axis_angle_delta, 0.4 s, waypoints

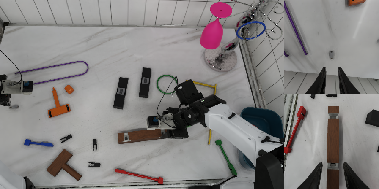R 224 -118 70, -6 50 -86, 99 11 0, 48. L 343 438 72, 0 0 -100, -99 -17 0, 27. Camera 0 11 849, 42 -7 -90, -3 -100 6

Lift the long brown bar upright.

right position: 0.0 1.5 -4.2; rotation: 0.07 -0.98 -0.16 2.0; gripper: 4.7
left position: 0.0 0.0 0.0; gripper: 2.8
